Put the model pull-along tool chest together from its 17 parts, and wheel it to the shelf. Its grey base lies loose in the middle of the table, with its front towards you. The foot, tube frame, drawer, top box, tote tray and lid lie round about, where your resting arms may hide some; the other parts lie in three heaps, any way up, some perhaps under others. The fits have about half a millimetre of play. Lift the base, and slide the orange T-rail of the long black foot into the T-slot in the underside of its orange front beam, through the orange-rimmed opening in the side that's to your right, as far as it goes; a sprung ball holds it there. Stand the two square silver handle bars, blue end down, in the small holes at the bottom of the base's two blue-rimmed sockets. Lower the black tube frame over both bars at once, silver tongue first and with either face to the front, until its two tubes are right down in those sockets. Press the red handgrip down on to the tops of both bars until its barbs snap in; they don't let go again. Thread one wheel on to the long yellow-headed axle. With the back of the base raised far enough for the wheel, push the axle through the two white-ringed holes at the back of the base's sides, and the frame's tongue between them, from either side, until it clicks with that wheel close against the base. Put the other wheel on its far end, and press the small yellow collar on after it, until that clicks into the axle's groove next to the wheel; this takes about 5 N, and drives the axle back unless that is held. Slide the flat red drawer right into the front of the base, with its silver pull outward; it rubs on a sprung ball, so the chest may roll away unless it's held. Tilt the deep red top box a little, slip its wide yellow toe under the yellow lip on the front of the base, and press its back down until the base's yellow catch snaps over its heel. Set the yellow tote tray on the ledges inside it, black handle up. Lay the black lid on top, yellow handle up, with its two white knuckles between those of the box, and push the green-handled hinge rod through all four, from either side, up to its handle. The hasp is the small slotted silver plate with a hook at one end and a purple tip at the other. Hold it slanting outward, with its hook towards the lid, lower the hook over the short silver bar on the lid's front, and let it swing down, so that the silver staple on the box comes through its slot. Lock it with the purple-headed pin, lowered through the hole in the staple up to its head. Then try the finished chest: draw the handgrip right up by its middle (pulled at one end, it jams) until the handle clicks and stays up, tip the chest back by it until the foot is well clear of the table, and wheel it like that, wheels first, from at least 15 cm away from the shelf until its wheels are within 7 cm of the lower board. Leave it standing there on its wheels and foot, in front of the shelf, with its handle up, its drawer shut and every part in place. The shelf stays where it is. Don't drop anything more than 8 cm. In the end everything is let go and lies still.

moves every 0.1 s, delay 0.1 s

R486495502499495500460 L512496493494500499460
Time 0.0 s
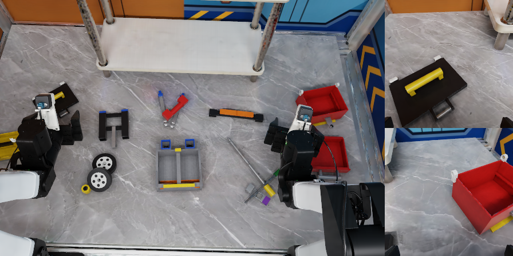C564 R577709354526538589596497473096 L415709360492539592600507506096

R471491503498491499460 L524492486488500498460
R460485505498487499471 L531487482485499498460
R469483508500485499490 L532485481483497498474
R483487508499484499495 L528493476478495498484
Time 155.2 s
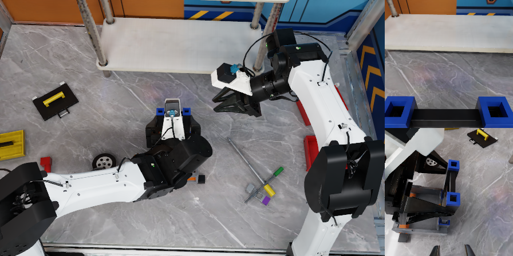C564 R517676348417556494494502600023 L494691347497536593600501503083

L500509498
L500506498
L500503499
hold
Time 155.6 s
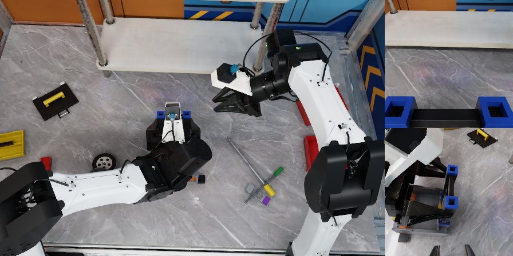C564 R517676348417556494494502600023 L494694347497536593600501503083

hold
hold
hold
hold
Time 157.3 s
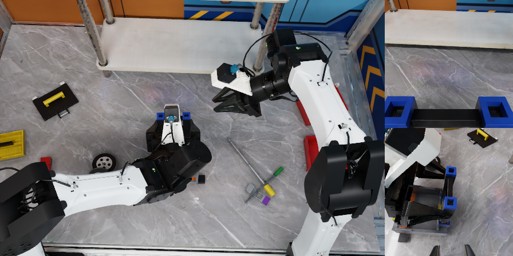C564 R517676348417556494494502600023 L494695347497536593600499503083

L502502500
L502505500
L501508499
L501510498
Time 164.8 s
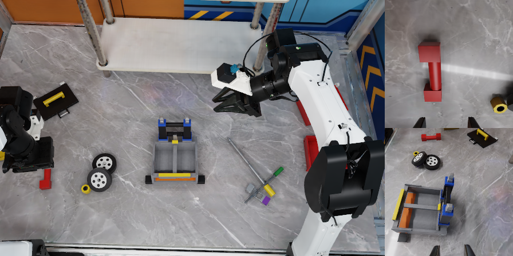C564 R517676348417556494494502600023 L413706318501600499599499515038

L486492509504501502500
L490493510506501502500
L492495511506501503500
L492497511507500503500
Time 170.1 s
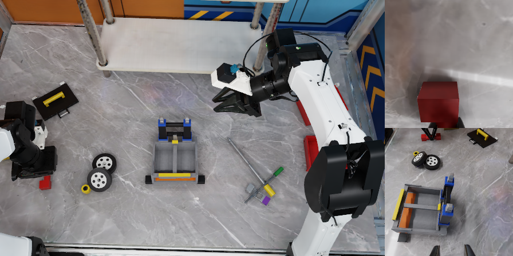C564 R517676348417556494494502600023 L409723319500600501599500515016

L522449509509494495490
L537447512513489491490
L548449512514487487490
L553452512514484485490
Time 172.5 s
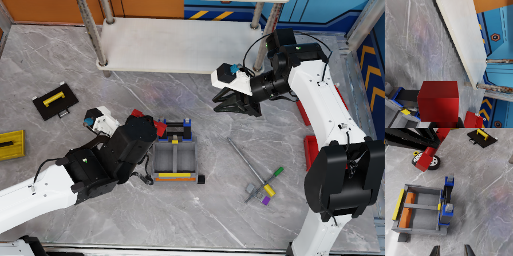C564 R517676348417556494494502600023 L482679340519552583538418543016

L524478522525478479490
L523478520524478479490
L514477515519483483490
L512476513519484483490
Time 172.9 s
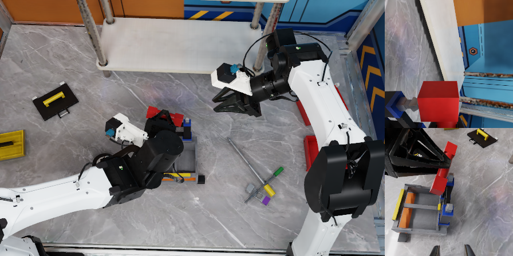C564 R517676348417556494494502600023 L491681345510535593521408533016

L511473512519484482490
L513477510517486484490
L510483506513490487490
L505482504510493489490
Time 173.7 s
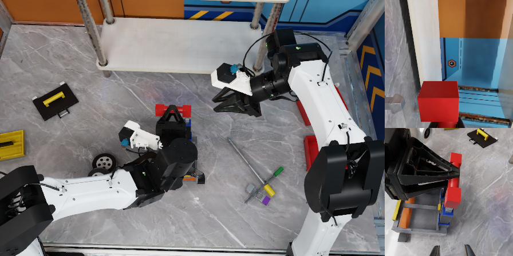C564 R517676348417556494494502600023 L495680349499518598503402518016

L502499499503498497490
L502497499503498497490
L501495499503498497490
L501495499503498498490
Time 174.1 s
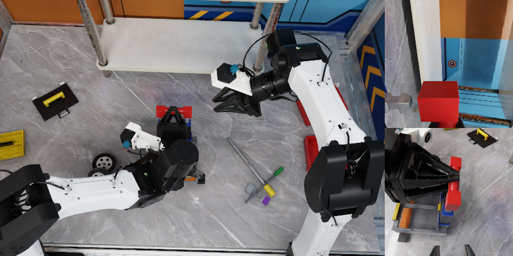C564 R517676348417556494494502600023 L495682349499518598502402518016

L501495498503498498490
L501495498502498499490
L501496498
L500497500
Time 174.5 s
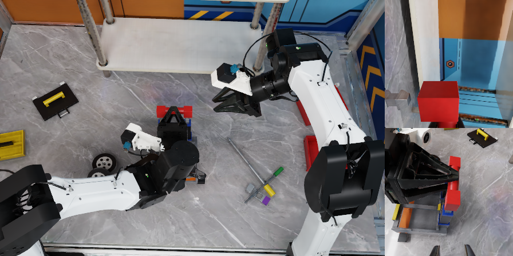C564 R517676348417556494494502600023 L495681349498517599500401517016

L500497501
L501498501
L501498501
L502498501
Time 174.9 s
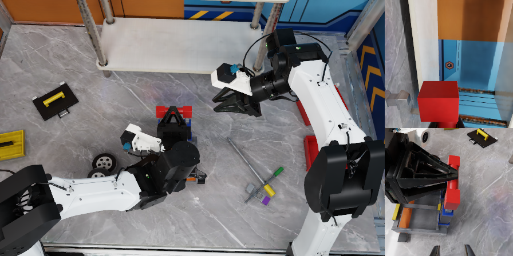C564 R517676348417556494494502600023 L495681349497516599500401516016

L502498501
L502497501
L501497501
L501498500
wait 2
L500502500
L500505499501501501490
L499508499
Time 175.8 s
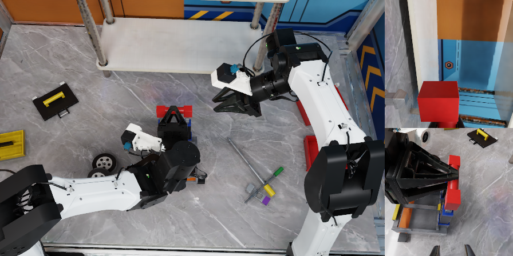C564 R517676348417556494494502600023 L495681349497516599500401516016

L499508499
L498509498
L497509498
L497509498
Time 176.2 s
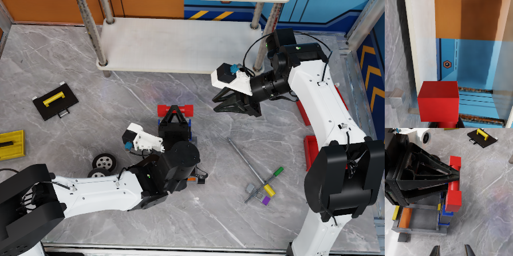C564 R517676348417556494494502600023 L496680349498514599499401514016

L497510498
L497510498
L497508498
L499504499
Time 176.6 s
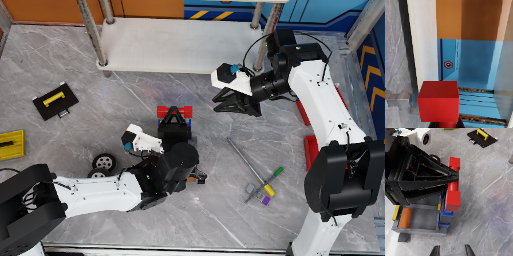C564 R517676348417556494494502600023 L495682349497515599500401515016

hold
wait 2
L501502499
L501505499
L501507499
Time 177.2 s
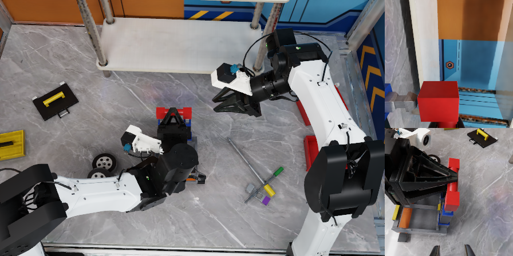C564 R517676348417556494494502600023 L495683349497515599501401515016

L501509498
L501511498
L501511498
L501511498500500501490
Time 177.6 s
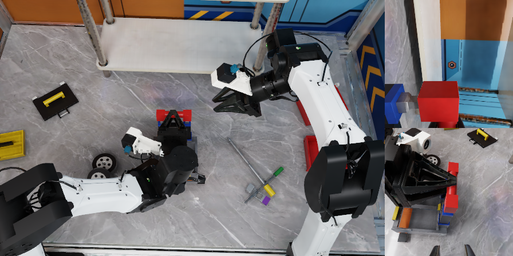C564 R517676348417556494494502600023 L495685348498515599501401515016

L500507498
L500507498
L500510498
L499513497
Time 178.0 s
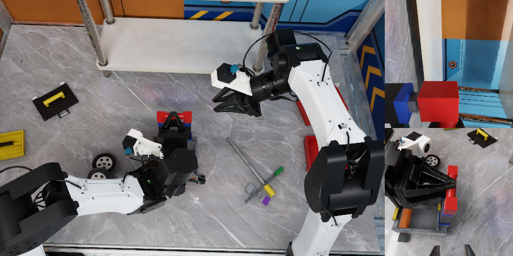C564 R517676348417556494494502600023 L495687348498514599500401514016

L500514497498500503490
L500513497498500504490
L500511497498500504490
L500509497498500503490
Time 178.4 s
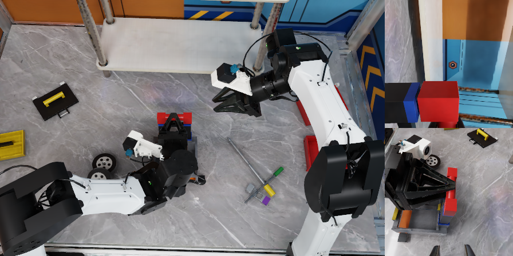C564 R517676348417556494494501600023 L495688348497514599500401514016

L499507498498500503490
L499507498498500503490
L499508498498500503490
L499507498498500502490
L499507499498501502490
L499507499498501502490
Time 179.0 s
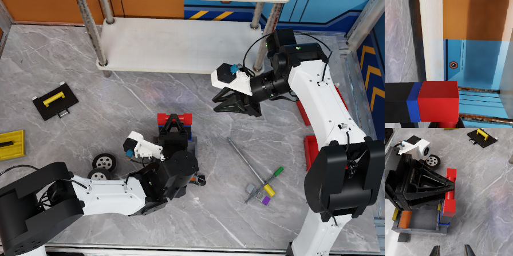C564 R517676348417556494494501600023 L495689348497514599500401514016

L499506499
L499506499
L499506499
L500503499499500501514
L500500500500500500512
L500500500500500500510
L501497501
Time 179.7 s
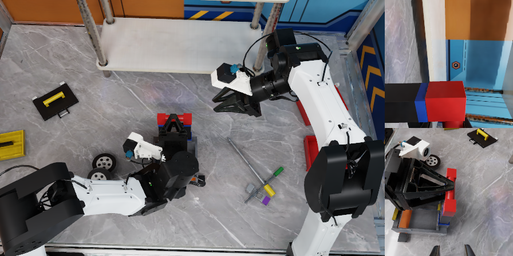C564 R517676348417556494494501600023 L495690347497515599502401515027

R505503498496507498509 L501495496
R510505495492514497509 L501494491
R515507493489520495506 L501493486
R518502494490523494500 L500491484502500498500
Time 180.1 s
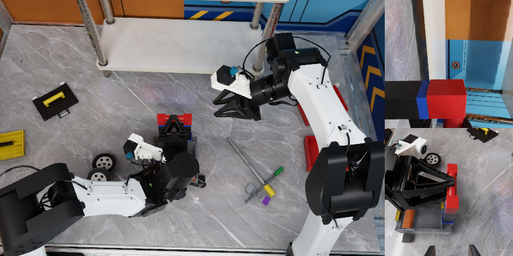C564 R518679346418557495500509600031 L495690346497515599501401515027

R520500499491525494500 L500489473
R520502500491525494500 L500487464
R520505501490526494500 L499488471
R520506501489526493500 L496483487502497496500
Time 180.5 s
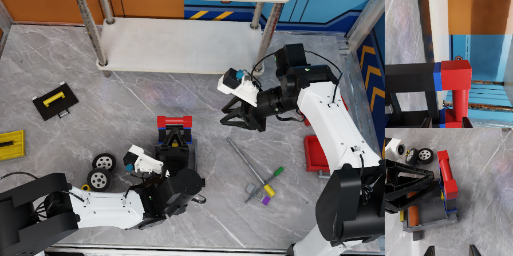C564 R523680342422562505522520596032 L497692337500516599505401516028

R521506500489526493500 L494478500504495494500
R521506500489526493500 L492476505504494493500
R521506499489527493500 L494476505505495492500
R522506499489527493500 L495475505505495492500
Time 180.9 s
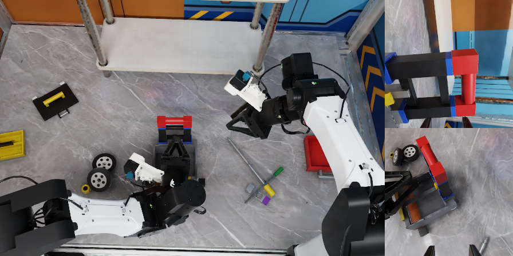C564 R528683340428568513544530584032 L497693333500517598508402517028

R522506499490527493500 L496477505504496492500
R523507499490527493500 L498483504503497494500
R523507499490527493500 L501489503502499496500
R523507499490527493500 L503494502501500497500
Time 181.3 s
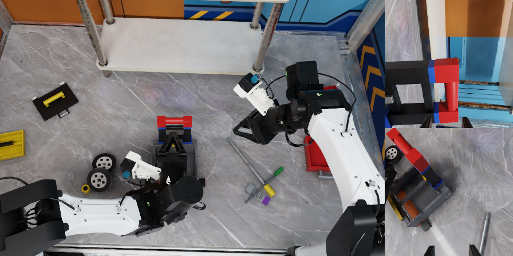C564 R533686337437575520564537567032 L495688334497514599502401514028

R523507499490527493500 L503498501
R523508498490527493500 L502499501
R524508497490527493500
R524508496489527493500
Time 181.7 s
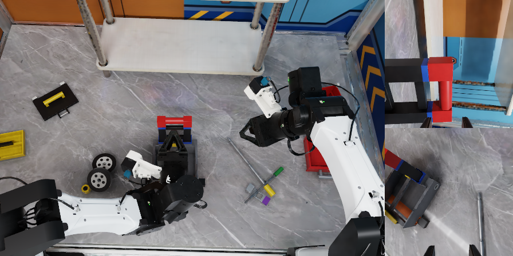C564 R538688336447581524580539545032 L495686335497513599500401514028

R525508495489527493500
R525508494488527492500
R525509492488527492500
R525509492488527492500
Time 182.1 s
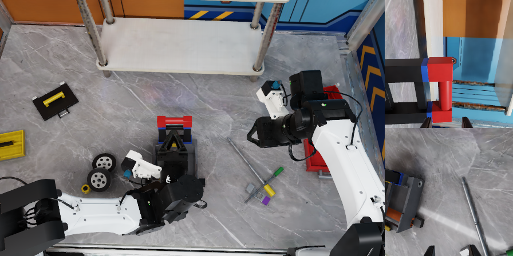C564 R544691334458587524590538520032 L495686335497513599500401513028

R525508491488527492500
R525508491488527492500
R525508491488527492500
R525509491488527492500
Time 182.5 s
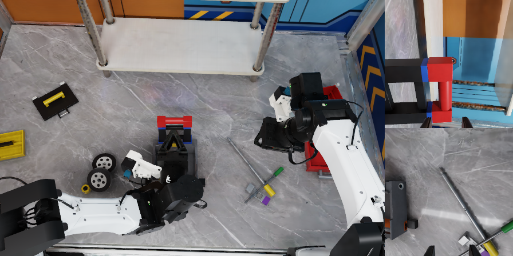C564 R549693331469593521594533494032 L495686335497513599500401513028

R525509492488527492500
R525510492488527491500
R525510492487527491500
R525510493487527491500
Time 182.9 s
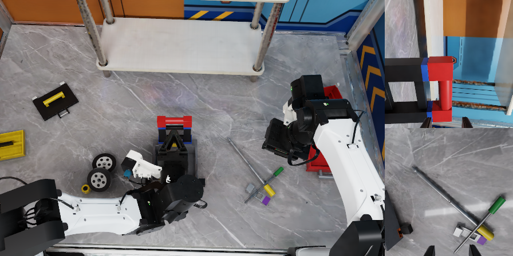C564 R554696327478597514591525468032 L496686335498514599500401514028

R525508494488527491500
R525507494488526491500
R524506494488526491500
R523507494488526491500
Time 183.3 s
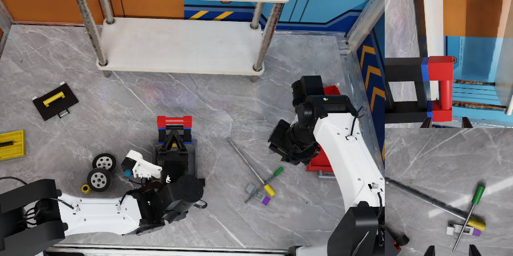C564 R559699325486599505582514444032 L496687335498514599500401514028

R520509494490522491500
R517510495493517492500
R514508496496512494500
R512509497497508495500
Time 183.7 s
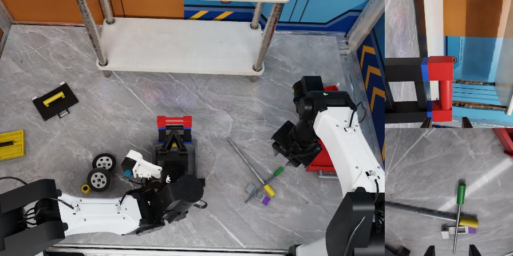C564 R563702323491600498570505429032 L496687335498514599500401514028

R510511496498505496500
R508513497498503496500
R508514498499502496500
R508513500500502496500
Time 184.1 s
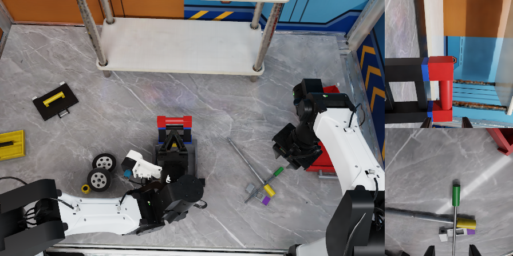C564 R563704322492600496567502426032 L496687335498514599500401514028

R508511501500502496500
R507508501500502496500
R507506501500501496500
R507505500500501496500
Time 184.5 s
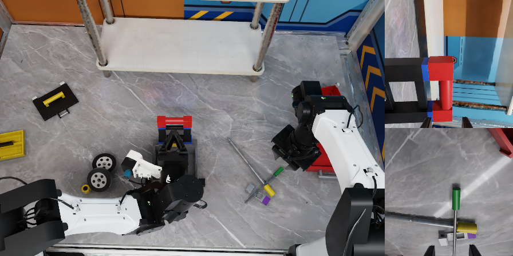C564 R564706322492600496567503426032 L496687335498514599500401514028

R508505499499501496500
R508505499499501496500
R506504499499501497500
R504503500
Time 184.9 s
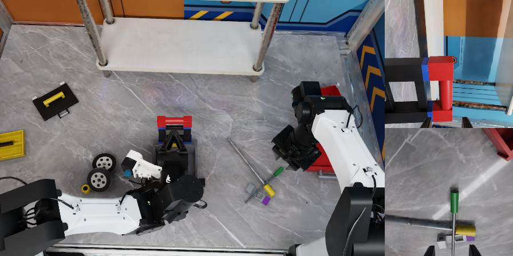C564 R564706322494600496567501426032 L496687335498514599500401514028

R503501500
hold
hold
hold
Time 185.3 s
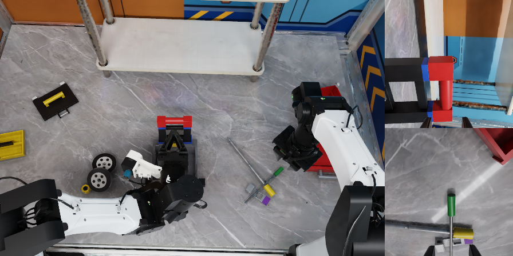C564 R566707322495600495566500425032 L496687335498514599500401514028

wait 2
R499514499499500501500
R499525499498500502500
R499527499498500503500
R497524503500500503500
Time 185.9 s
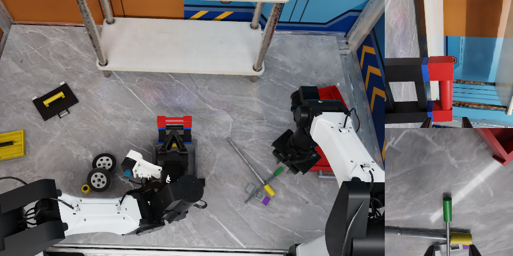C564 R566712320495600492566497425032 L496687335498514599500401514028

R496518506503499503500
R495516506503499503500
R495513505502499503500
R495511505502499503500
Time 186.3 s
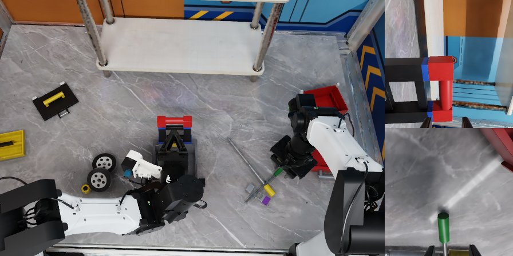C564 R566718320495599492565497424032 L496687335498514599500401514028

R495509504502499502500
R495509503502499502500
R495509502
R495509502
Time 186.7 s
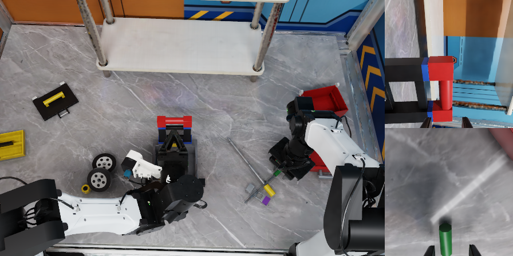C564 R566722320494600492565498424032 L496687335498514599500401514028

R495507502
R495504503
R496502503
R496501502
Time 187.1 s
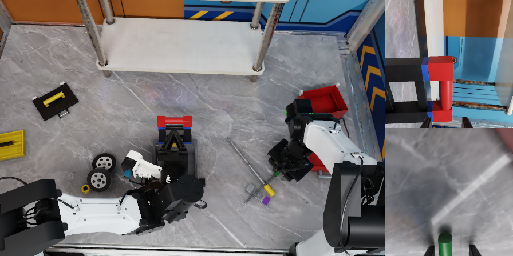C564 R566724321494600493565498424032 L496687335498514599500401514028

R496500501
R495500500
R496500500
R496500500
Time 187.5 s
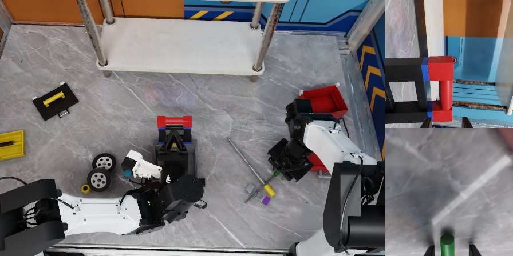C564 R566724321494600494565499424032 L496687335498514599500401514028

R497500500
R497500500
hold
hold
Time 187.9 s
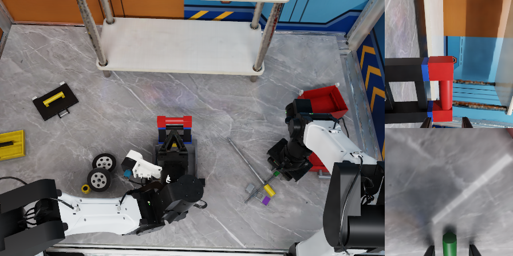C564 R565724321493600493565500424032 L496687335498514599500401514028

hold
hold
hold
R501500500500499500467
R501500500500499500467
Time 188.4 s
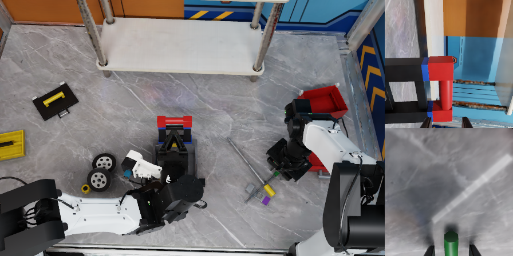C564 R565724321493600493566500425022 L496687335498514599500401514028

R501500500500499500488
R501500500500500500490
R501500500500500500490
R500500500500500500490
R500487500
R500474501
R494470514501506499490
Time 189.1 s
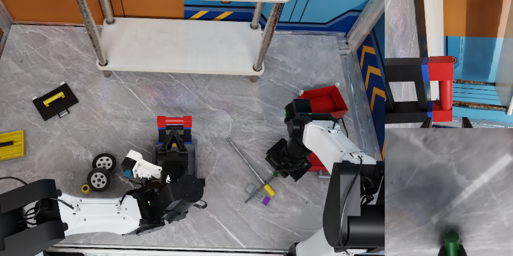C564 R565724321492599493566499425011 L496687335498514599500401514028

R489469529503511498490
R489477526503511498490
R488488527500514497490
R489495528498517496490
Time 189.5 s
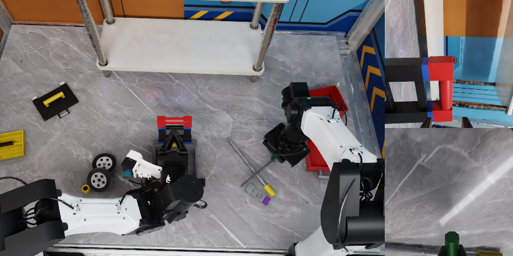C564 R562716329493600497561502421011 L496687335498514599500401514028

R487496535500519496490
R486494541502520495490
R487493541502521495490
R488494541502521494490
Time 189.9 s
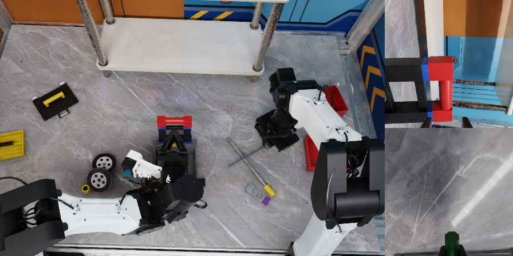C564 R557716341495600497549500413011 L496687335498514599500401514028

R487495539502522494490
R486495537501522494490
R488495533501521494490
R482495529501518494490
